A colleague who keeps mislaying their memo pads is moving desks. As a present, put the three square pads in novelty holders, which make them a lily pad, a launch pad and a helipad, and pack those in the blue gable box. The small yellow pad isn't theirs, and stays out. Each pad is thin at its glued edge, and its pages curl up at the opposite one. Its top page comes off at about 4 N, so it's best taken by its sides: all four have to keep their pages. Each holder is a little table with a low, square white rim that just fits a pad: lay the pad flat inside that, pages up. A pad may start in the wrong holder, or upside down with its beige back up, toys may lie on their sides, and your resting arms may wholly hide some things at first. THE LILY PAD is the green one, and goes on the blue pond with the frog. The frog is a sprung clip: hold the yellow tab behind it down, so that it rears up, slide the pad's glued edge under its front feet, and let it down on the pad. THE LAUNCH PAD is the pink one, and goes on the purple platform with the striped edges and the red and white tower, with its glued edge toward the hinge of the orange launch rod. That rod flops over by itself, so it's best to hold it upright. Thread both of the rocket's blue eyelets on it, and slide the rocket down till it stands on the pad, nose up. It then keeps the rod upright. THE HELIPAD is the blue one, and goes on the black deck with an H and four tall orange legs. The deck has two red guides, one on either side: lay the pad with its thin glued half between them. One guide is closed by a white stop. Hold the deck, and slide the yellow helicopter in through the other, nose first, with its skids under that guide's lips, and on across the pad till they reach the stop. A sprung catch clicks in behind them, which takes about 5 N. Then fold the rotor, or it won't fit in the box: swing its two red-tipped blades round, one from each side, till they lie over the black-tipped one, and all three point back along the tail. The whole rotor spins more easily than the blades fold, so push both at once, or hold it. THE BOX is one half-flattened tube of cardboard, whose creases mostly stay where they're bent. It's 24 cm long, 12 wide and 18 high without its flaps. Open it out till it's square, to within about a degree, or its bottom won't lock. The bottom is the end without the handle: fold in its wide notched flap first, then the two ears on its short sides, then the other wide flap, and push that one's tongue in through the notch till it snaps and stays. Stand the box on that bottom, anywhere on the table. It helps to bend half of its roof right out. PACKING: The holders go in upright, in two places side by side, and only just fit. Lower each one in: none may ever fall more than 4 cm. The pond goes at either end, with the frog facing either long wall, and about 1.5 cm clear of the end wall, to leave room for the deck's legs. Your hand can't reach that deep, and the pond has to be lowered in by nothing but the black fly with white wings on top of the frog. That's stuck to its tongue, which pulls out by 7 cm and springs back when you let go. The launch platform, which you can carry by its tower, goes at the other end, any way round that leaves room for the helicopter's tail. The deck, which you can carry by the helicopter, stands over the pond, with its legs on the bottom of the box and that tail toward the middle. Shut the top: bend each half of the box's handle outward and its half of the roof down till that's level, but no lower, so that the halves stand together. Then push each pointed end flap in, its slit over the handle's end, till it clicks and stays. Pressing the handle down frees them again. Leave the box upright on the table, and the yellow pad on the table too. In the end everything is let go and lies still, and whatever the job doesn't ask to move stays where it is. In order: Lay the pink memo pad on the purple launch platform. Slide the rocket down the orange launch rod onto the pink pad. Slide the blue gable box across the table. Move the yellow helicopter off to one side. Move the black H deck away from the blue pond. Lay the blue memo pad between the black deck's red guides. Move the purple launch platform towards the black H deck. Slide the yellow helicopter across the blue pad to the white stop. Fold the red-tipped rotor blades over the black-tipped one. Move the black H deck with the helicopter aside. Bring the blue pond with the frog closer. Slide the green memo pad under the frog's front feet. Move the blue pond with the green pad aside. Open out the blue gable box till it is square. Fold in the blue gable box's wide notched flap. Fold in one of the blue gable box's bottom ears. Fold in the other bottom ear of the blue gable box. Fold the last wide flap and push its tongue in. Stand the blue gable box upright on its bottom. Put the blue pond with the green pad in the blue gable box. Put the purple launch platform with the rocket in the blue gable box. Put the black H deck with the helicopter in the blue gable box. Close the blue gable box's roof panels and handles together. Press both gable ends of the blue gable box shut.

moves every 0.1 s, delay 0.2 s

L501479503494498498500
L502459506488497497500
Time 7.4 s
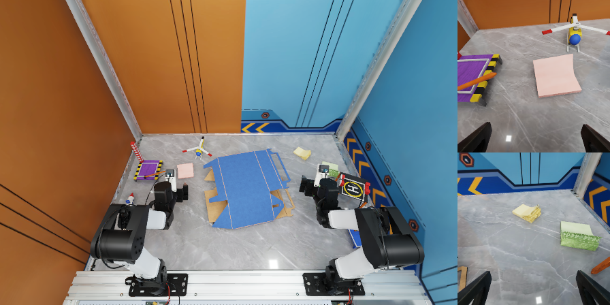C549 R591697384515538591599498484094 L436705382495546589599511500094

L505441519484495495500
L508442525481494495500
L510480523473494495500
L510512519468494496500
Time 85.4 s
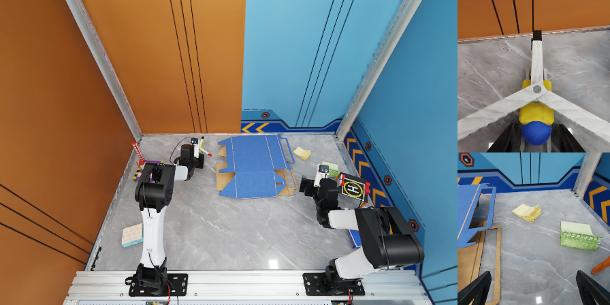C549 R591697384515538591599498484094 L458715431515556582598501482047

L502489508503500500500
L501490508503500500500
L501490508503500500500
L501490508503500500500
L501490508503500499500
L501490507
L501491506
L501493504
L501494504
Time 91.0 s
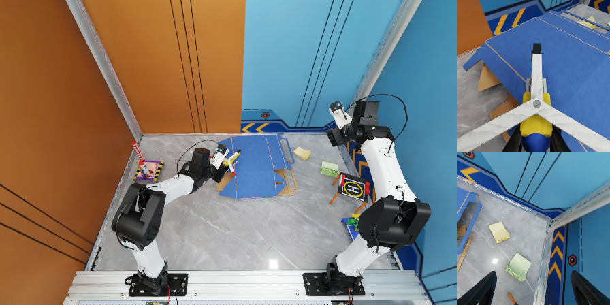C549 R608647406513565575588457522082 L496690393557555561573500432028

R505509485486488496495 L518490470502504499500
R507509485485487496500 L522492464502505499500
R504510487487489497500 L519491470502505499500
R503513485487489498500 L517492471502504499500
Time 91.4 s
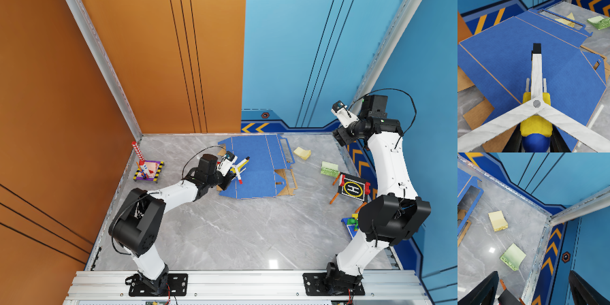C549 R611645404511571570582454533078 L504689383561555557568500427028

R502515483486488498500 L518493471502504498500
R505514482486486498500 L521495465502505498500
R504512485488488499500 L518494470502505498500
R502515483487488500495 L517493472502504498500
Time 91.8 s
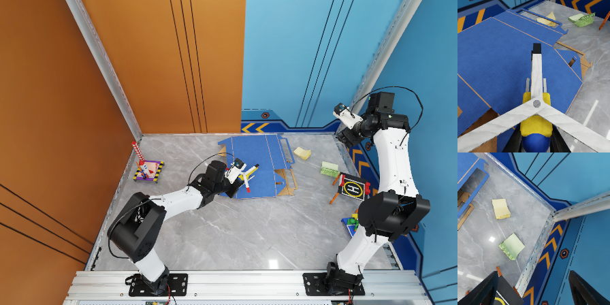C549 R614646401508576564577454545078 L513690374565555552563500422028

R500517482487487501495 L517493473503504498500
R502519481486485501500 L521495468502505498500
R501518483488488502500 L516495472502505498500
R500519483488487503500 L516496473502505498500
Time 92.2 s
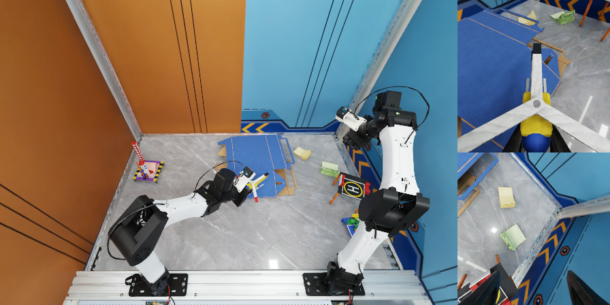C549 R617647397505581558571456556074 L521691364568555548557500418028

R498521481487486503500 L516498472502505498500
R499522480487485504500 L520500468502507498500
R499520482488487504500 L517501472501506499500
R497522481488487505500 L516506475501507499500
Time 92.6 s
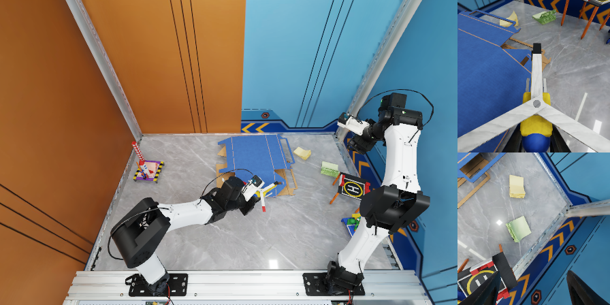C549 R619651393500586551564461566074 L529692355572554543550501414028

R496523480488486506500 L517512475500508500500
R496526477487485508500 L521518469500511500500
R496522480489488507500 L515516473500510501500
R494529476487487510500 L514519476500514500500
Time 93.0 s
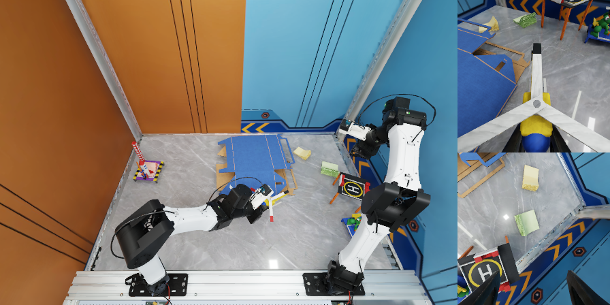C549 R621656389494590543557467576074 L536693347576553536542501409028

R492534472485486511500 L512523478501517499500
R491534472485487512500 L511523480501517500500
R489535473485489512500 L505523484501515500500
R486531475487491512500 L502516488502513499500
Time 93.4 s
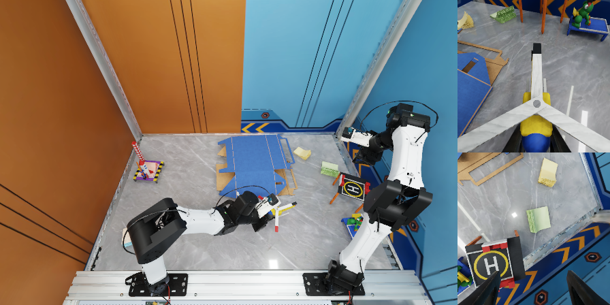C549 R623662384487593534549476584074 L542700340580554526531500405028

R484528476488493512500 L500514491502511498500
R485522478490494511500 L498514492502509499500
R487514482493496509500 L497511493501507499500
R488510484494497508500 L496510496501505499500
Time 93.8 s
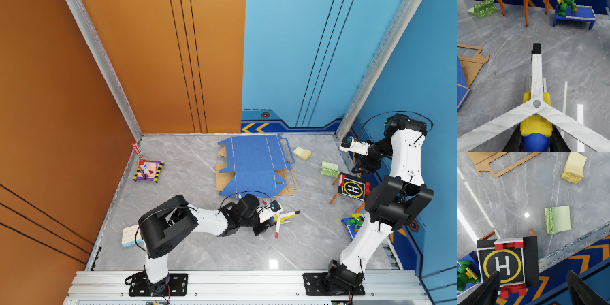C549 R622671379479595524544487589074 L544705337582554518521500402028

R489507485494498508500 L495509497501503499500
R489506485495498508500 L494512498
R489506485495498508500 L493512497
R489505485495498507500 L494511498
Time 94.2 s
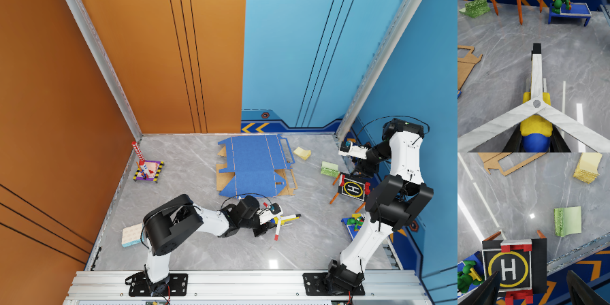C549 R621674377476595520542492590074 L545708336583553515517501402028

R489501488496499506500 L494511498
R490498489497499506500 L494510498
R490498489497499506500 L494508497
R490498489497499506500 L493505497
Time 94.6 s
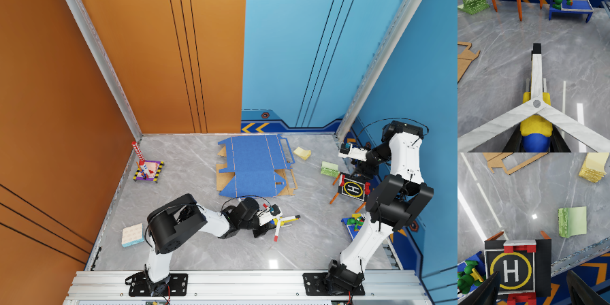C549 R621676376475595518541494591074 L545711336584553515517501402028

R490498489497499506500 L494503498
R490498489497500506500 L493504497
R490498489497500506500 L493504497
R490498489496500506500 L493504497
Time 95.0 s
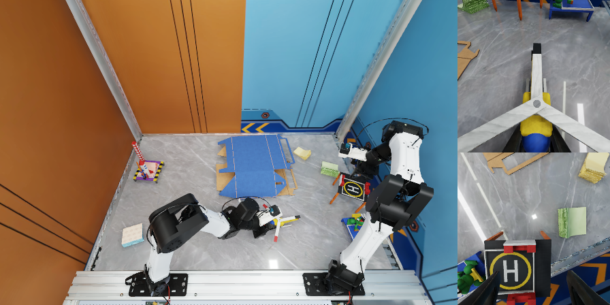C549 R621676376475595518541494591074 L545711336584552515517501402028

R490498489496500506500 L493504497
R490498489496500506500 L493504497
R490497489497500506500 L493505497
R490498489496500506500 L494503498
R490498489496500506500 L497500499
R490498489497500506500 L497500499
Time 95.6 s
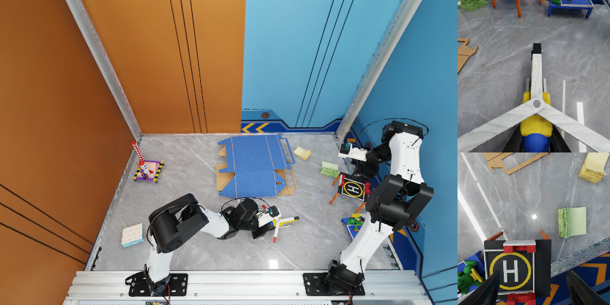C549 R621676376475595518541494591074 L544712336584553515517501401028

R490498489496500506500 L498500499
R490498489496500506500 L497500499
R490498489496500506500 L497500499
R490498489496500506500 L498500499
R490498489496500506500 L498500499
R491498490497500505500 L498500499
R493498491497500504500 L497500499
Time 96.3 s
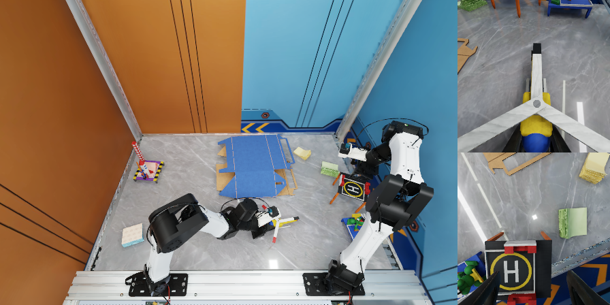C549 R621676376474595518541494591074 L544712336584553514516501401028

R495498494498500503500 L498500499
R496499495 L498500500
R497499496 L498500500
R498499497 L498500500
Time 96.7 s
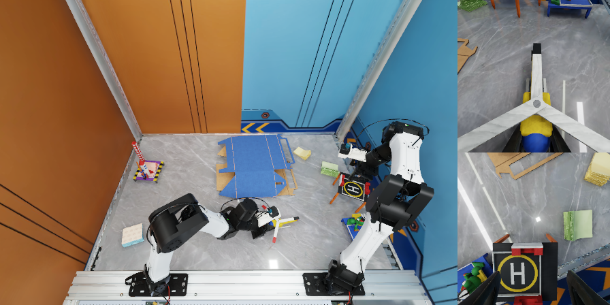C549 R619676374471594516541498591074 L544712336584553514516501401028

R498499497 L498500500
R498499497 L498500499
R498499497 L498500499
R498499497 L498500499
R499499497
R499499498
R499499498
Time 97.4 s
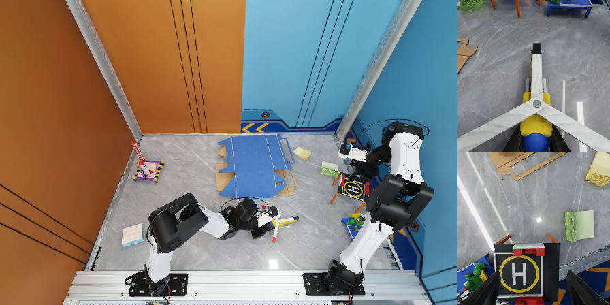C549 R619676374470594515541498591074 L544712336584553514516501401028

R499499498
R499499498
R499499498
hold
hold
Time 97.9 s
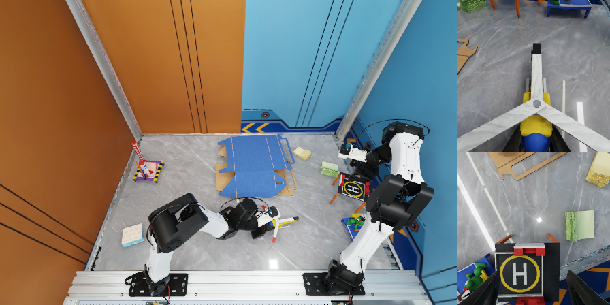C549 R619676374470594515541499591074 L544712336584552514516501401028

hold
hold
R497508500 L500500500500500501516
R495517499 L501500500500500501516
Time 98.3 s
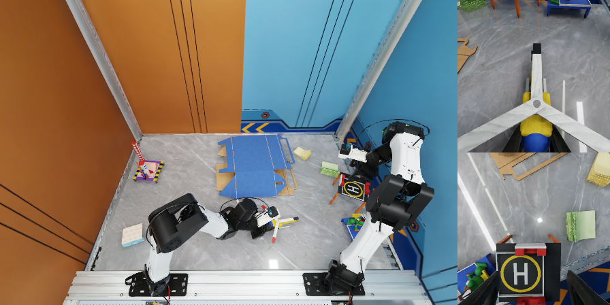C549 R619676373469594515541499591074 L543712335584553514516501401028

R495522500 L501499500500500500511
R496522505 L503496501
R499518509504500497500 L504495502
R499516510504500497500 L504495502
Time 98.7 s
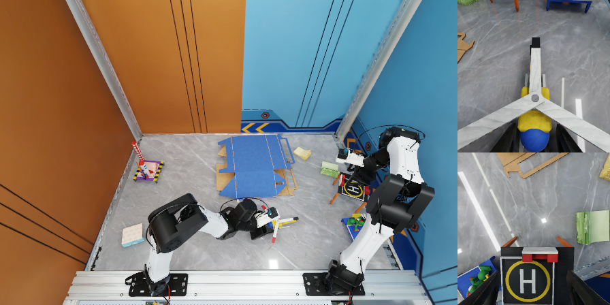C549 R617681371467594511541503591074 L543714335583555513516500401043

R499513510504500497500 L499488501
R499512510503500497500 L494482500
R499510508503501498500 L489476500
R499507508503501498500 L489473500501500497500
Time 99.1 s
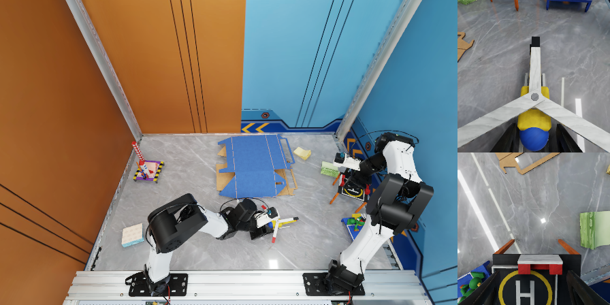C549 R617687371468594512541502591074 L542713335582555513516500401043

R499506506502501498500 L490477499
R499502506502500498500 L494487498
R499501505 L495492497
R499500505 L496493498
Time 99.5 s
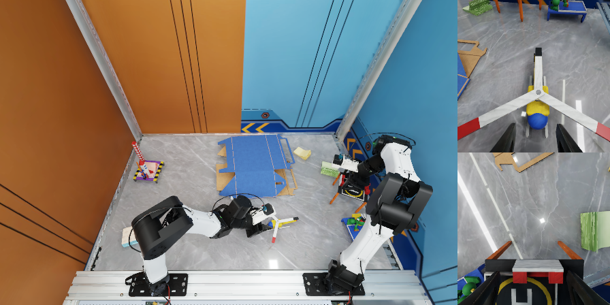C549 R617690372468594513541501591074 L538706335583553515517501401043

R499500504 L495491498
R499500504 L497487499
R498500504 L498488499
R498500504 L498489499
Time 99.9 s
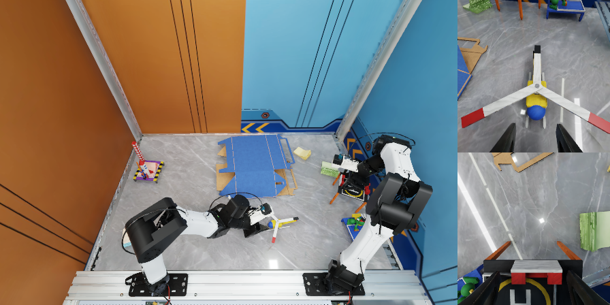C549 R617690372468594513541501591074 L535704334583555514517500401043

R499500504 L497490499
R499500504 L498492500
R499500504 L501493500
R499500504 L502495500
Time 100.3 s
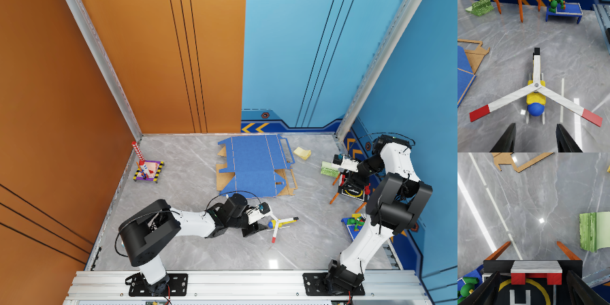C549 R617690372469594513541501591074 L534702334583554514517500401043

R499500504 L503496500
R499500503 L503495500
R500500503 L503495500
R501500502 L503495501
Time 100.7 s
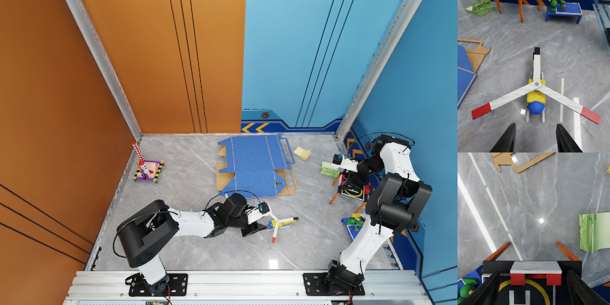C549 R616690373469594514541500591074 L533702334583555514517500401043

L503495501
L504495501
L504495501
L504495501
L504495501
L504494501
L504495501
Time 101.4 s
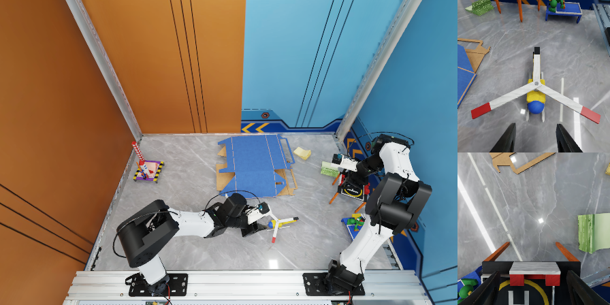C549 R616690373469594514541500591074 L533702334583555514516500401043

L503495501
R500501499500500499495 L503495501
R500501499500500499495 L503495501
R500501499500500500490 L503495501
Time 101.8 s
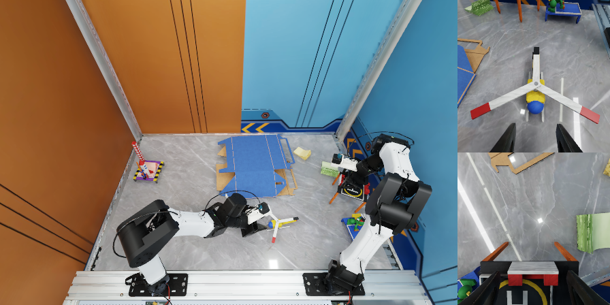C549 R617690373469594515541499591073 L533702334583555513516500401043

R500501500500500500490 L503495501
R500501499499500500490 L503495501
R500501498499500500490 L503495501
R500501498499500501490 L503496501
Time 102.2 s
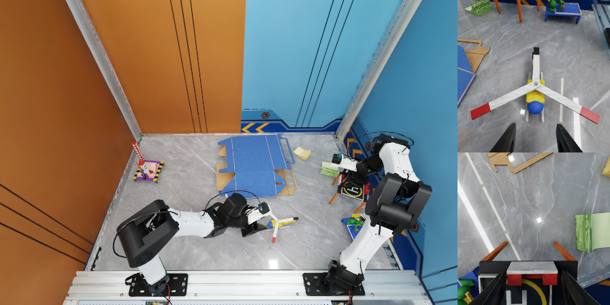C549 R617689374470594515541498591060 L533702334583554513516500401043

R500501498499500501490 L502496501
R500501498499500501490 L502497501
R500501498499500501490 L502497501
R500501498499500501495 L502497501
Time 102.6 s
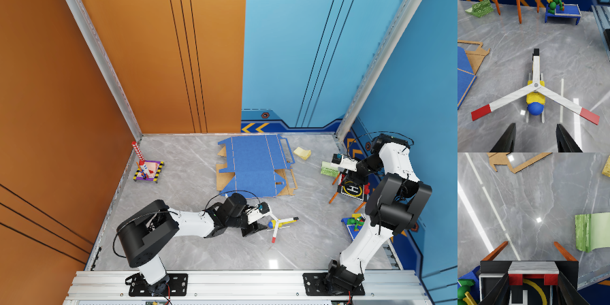C549 R617690374470594515541498591048 L534701334583554514516500401043

R500501498499500501495 L502497501
R499501498499500501495 L502497501
R499501498499500501505 L502497501
R499501498 L502498501
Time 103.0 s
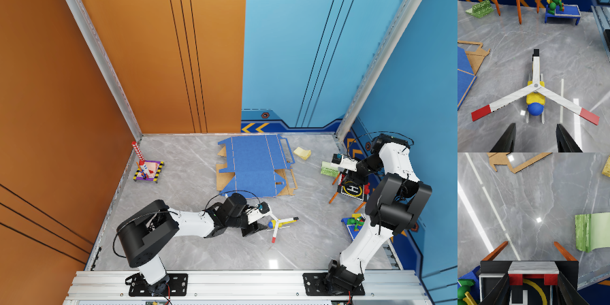C549 R617690374470594515541498591048 L534701334583554514516500401043

R499501498 L502498501
R499501498 L501498501
R498501498 L501498500
R498501498 L501498500
R498501499 L501498500
R499501499
R499501498 L501498501
R499501498 L501498501
R498501499
R498501499 L501498501
R498501499
R499486498 L496492501497493502507
R498472498 L491486501494486504507
R492460497500497500500 L483484501492481505509
R485457496500495500500 L477488501491480506506
R478461491498493501500 L472498502489480508500
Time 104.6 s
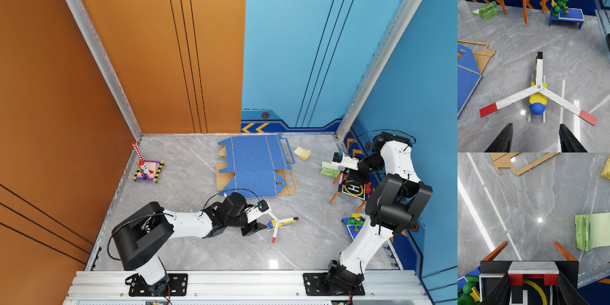C549 R616685373470594515541498591048 L532697334583554518522499402050

R468468488497492501500 L464507502488480510507
R462473486498493501500 L458512500487480511507
R458477484499494501500 L453514498488480511500
R470482487500497500500 L462518497490485510500
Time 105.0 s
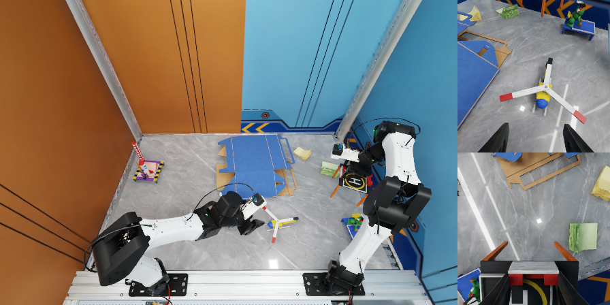C549 R610674373469594513535498594048 L527690335578556528537493408059

R469485486499498500500 L457521498489485511506
R467489487 L452522499489484511506
R460491486498499501500 L443520498488482511500
R469492489 L455517497491486510500
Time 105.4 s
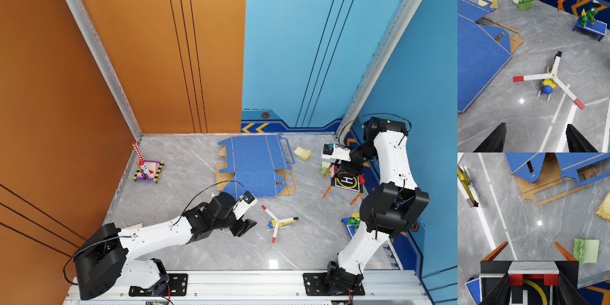C549 R599669369469594512529498596048 L517688334573560533549488414064

R470491490500500500500 L455519497490487510506
R469492492 L452523496489487511506
R463494491501500500500 L444523495489485511500
R469494494 L454520494490488510500
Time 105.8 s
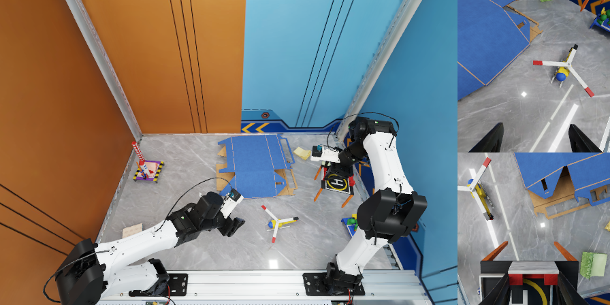C549 R588667365468594508526500597048 L505687335566564539560486421070

R471494496503501500500 L454520493490488510505
R470495497503502500500 L452523493489488510505
R464495496503501500500 L445522492488487510500
R470495498503501500500 L456521490489490509500
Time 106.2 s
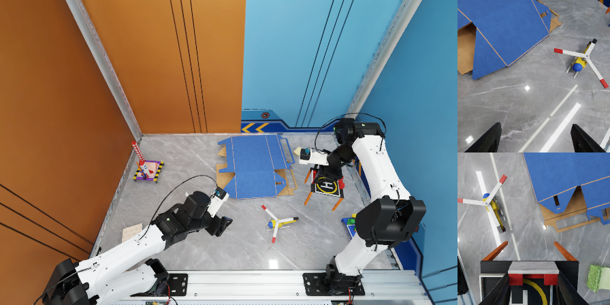C549 R576665361467594506523502597048 L493687335559568543570484430074

R470495499504501499500 L457522488489492509505
R469497499504502499500 L456523487488492509505
R464498497504502499500 L449521488488491509500
R470497499504501500500 L459520487489494508500
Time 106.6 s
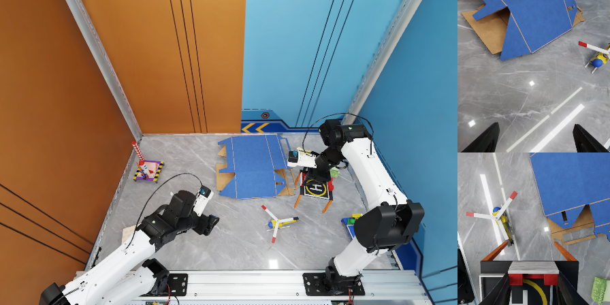C549 R565665358467594505520502598048 L479687336551572547579483441079

R471496500504502500500 L461520485488495508506
R469497501504503500500 L461519485488495507506
R464498499504502500500 L455516486488493507500
R469497500504502500500 L465513486490496506500
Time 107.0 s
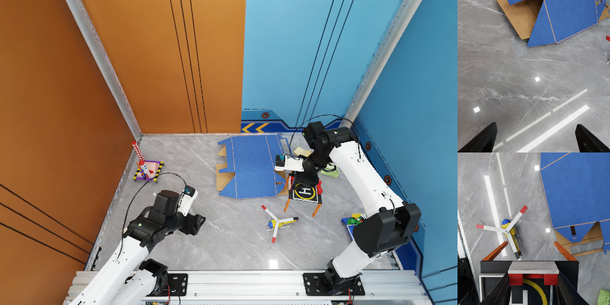C549 R554665355467594503518503598048 L465688336542576550586484452084

R470498501504502501500 L468510486490497505505
R468499501504502501500 L466507487491497504505
R462499501505502501500 L460506489490494504500
R467500502504501501500 L470507489491497504500
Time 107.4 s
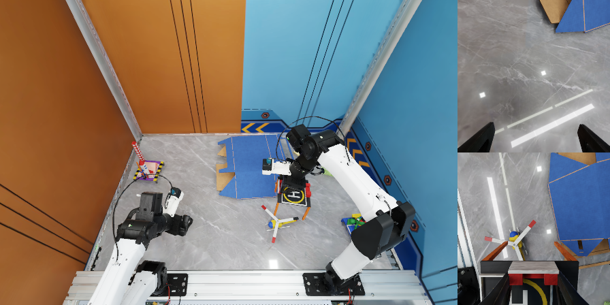C549 R544665351467595502516503599048 L452690334532581549592485463088

R466501504504502501500 L472508488490498503500
R464503505504502501500 L469508487490497502500
R458504505504502501500 L461507489490493502500
R462502507505501501500 L472507489491496502500
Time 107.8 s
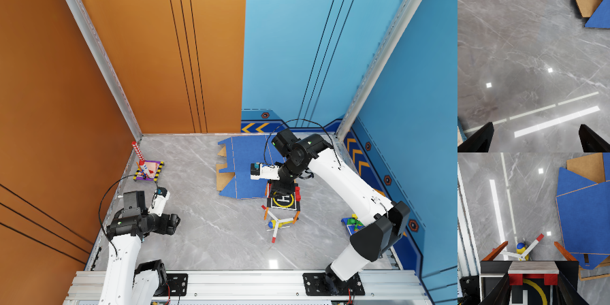C549 R534665347468595502514503599048 L439691334524585548596488474089

R462501508505502502500 L474507490491497501500
R460501508505502502500 L470507490490495502500
R454503506505501503500 L462507491489491502500
R461502507505501503500 L472507491490493501500
